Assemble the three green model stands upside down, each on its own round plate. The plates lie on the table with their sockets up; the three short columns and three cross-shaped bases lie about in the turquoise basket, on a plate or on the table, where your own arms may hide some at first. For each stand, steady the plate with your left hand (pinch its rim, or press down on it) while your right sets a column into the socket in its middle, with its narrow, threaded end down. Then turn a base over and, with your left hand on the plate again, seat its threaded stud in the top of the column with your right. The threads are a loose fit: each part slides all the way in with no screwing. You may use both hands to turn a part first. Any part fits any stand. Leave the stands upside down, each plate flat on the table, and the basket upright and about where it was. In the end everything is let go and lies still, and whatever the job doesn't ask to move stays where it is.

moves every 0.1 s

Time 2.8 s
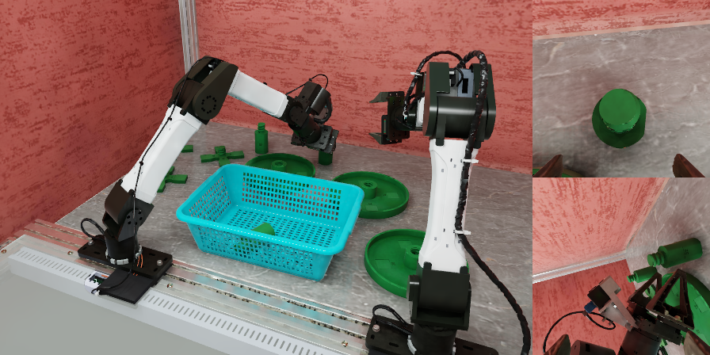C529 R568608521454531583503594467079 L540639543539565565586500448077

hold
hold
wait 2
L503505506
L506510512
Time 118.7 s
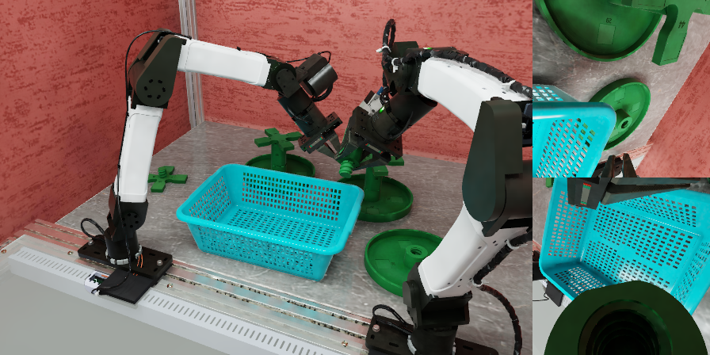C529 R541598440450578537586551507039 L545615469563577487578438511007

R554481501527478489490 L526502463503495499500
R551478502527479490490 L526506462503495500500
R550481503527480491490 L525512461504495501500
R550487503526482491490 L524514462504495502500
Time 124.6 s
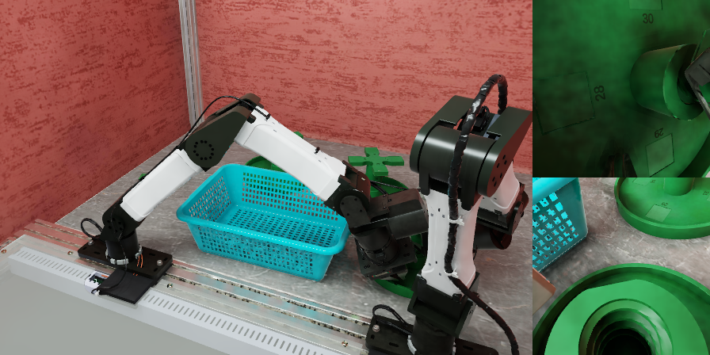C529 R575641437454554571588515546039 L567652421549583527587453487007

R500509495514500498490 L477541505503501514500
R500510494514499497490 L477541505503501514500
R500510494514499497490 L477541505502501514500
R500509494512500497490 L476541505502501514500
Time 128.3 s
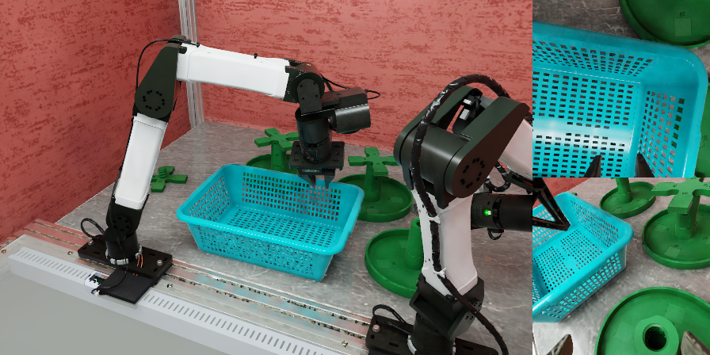C529 R574615427443541572582529549076 L527618456515593534597493476035

R467474504472501528500 L426469559500514521538
R471479506471502527500 L425472557498514521517
R475485510471504525500 L426477556495515520509
R479488513472504523500 L428481555493516520500
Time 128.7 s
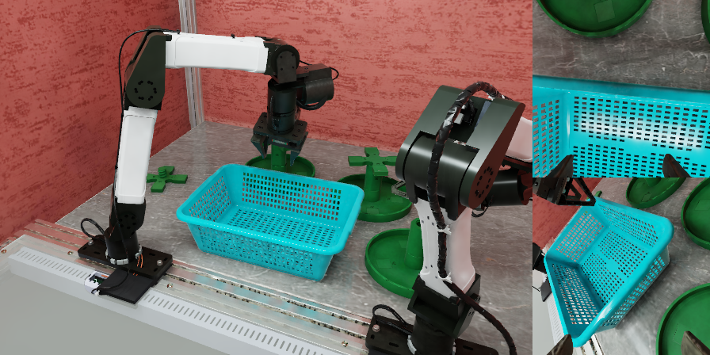C529 R564610429431543558570560539076 L505615478495596529594514469062

R481491517472505521500 L431486554490516518500
R483493521473505519500 L434490554489516516500
R483494524474505518500 L437494553487516512500
R482494526475505517500 L440499553486516510500
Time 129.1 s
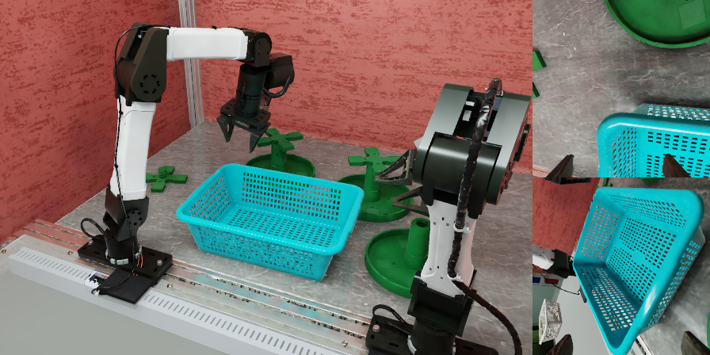C529 R556610433422544545556581517076 L482616498480597516588525460062

R480492528475505515500 L442504552485516507500
R478490529476505515500 L443506552485516504500
R477485529477505513500 L440508548486516501500
R476482528477505513500 L439509546487516499500
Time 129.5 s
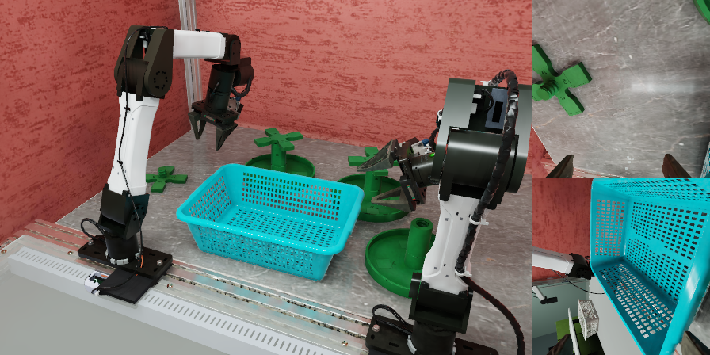C529 R548610439417544534544589492076 L460624515475597499584521449062

R476478525480505511500 L436513540487515496500
R477476523482504509500 L436515538488515494500
R481476519486504507500 L442519530490514493500
R484477517489503506500 L449521524492514492500
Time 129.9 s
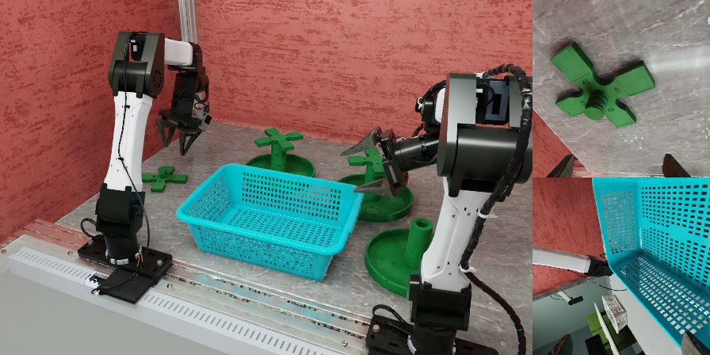C529 R541605443414543526536589472076 L436634524477596483580509441062

R489482513493503504500 L469520514496512493500
R492485511496502503500 L485518508499510494500
R496488509 L498508505502508496500
R497489509 L504500505503505497500
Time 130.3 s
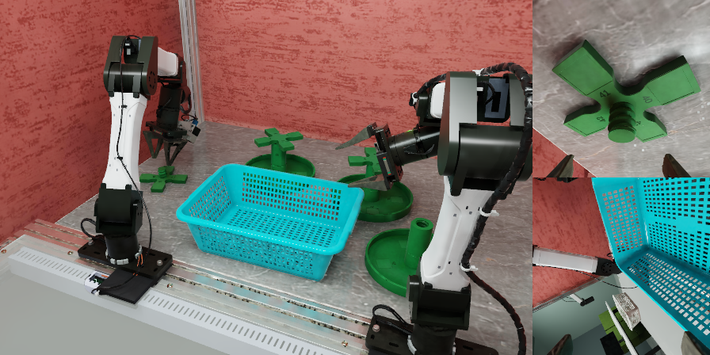C529 R539603444413543525533587464076 L429641525480596479576501435062

R498490508504500500500 L505494507504503497500
R498490508505499500500 L505492505504502498500
R498490508506499500500 L504492504503502498500
R498490508506499500500 L504491503503501499500
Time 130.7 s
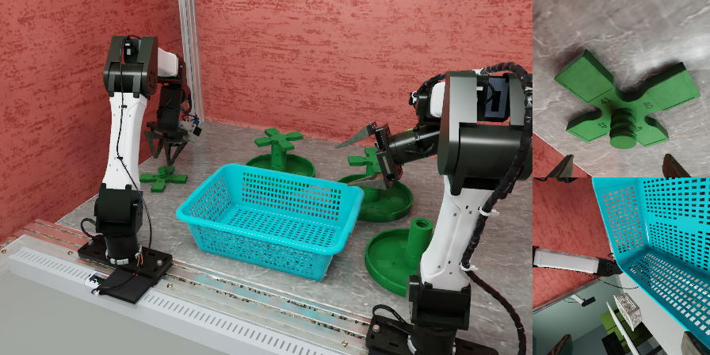C529 R538603445413543525533587464076 L429642526481596480575501434062

R498492506505499500500 L503491503
R499494504503500500500 L503491503
R499496502 L502492503
R500498501 L501492503
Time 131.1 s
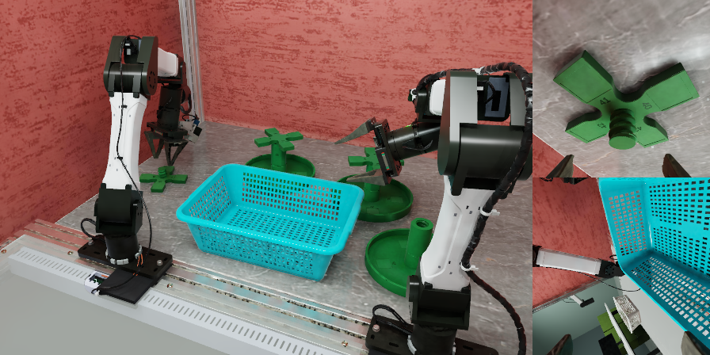C529 R538602446413543526533588466076 L429642526482596480575501434062

R499498500 L501492503
L501492503
R500498499 L501493502
L500496501
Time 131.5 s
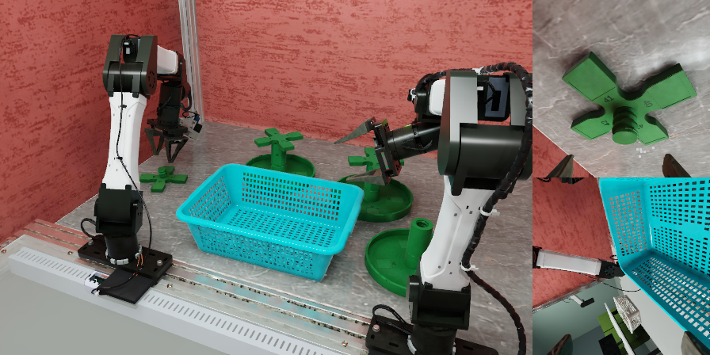C529 R538601446413543526533588466076 L430640527482597483575502434062

hold
hold
L499501498
L499501498
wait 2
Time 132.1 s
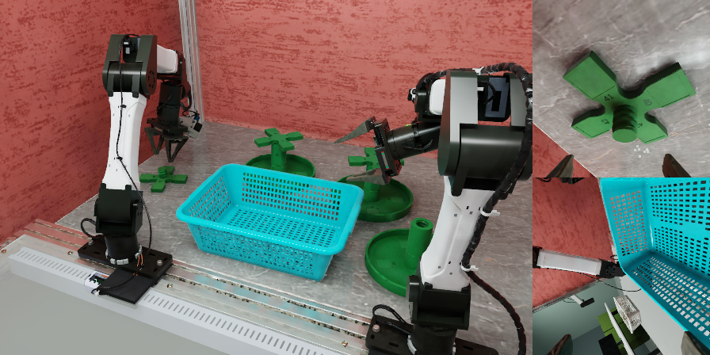C529 R538601446413542526533588467076 L430639527482597483575502434062

hold
hold
hold
hold
L499511497
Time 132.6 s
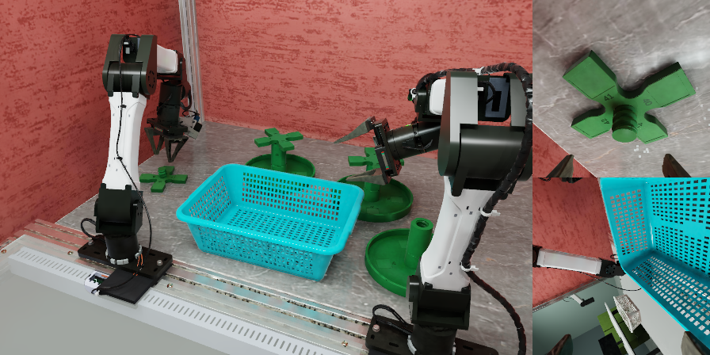C529 R538601446413542526533588467076 L430639527482597483575502434062

L499521495499500499500
L498530494
L498533497
L498528501
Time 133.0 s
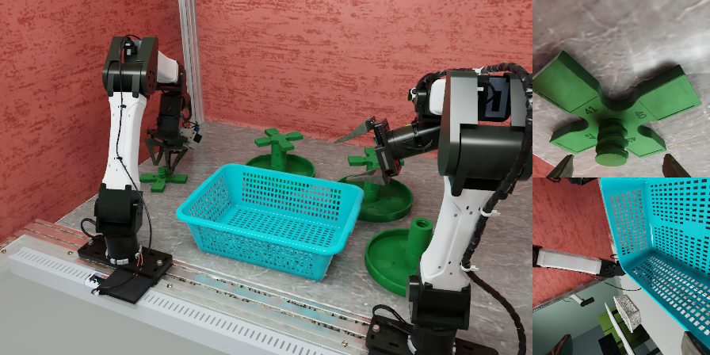C529 R538601446413542526533588467076 L429647523482596480575500434062

L497523504503500498500
L498517506503500498500
L497514505
L497511503
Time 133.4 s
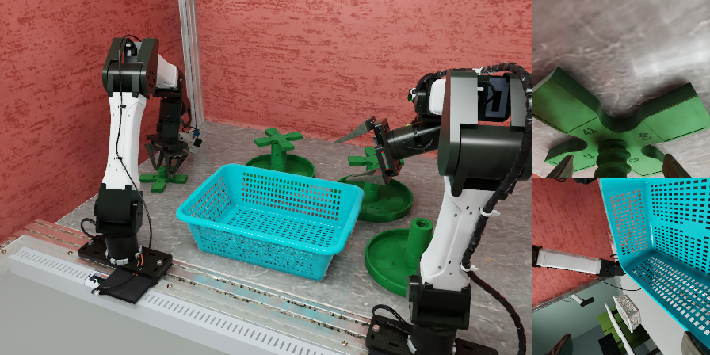C529 R538601446413542526533588467076 L429650524483597482575501434062

L497509501
L498508501500500500479
L498508500499500500479
L497508500499500500489
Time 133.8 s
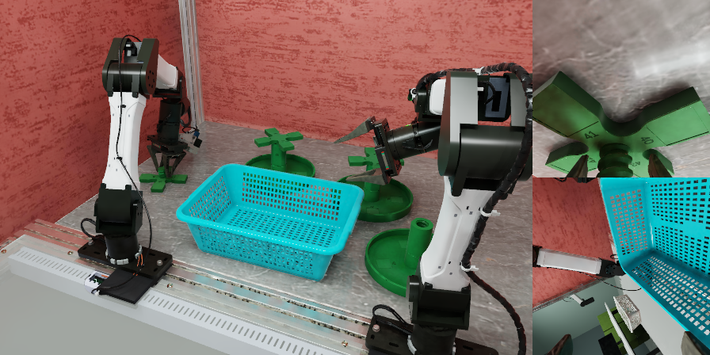C529 R538601446413542526533588467076 L429651524483597483575501434042

L497507499
L498507499
L499506499
L500505499499500500460
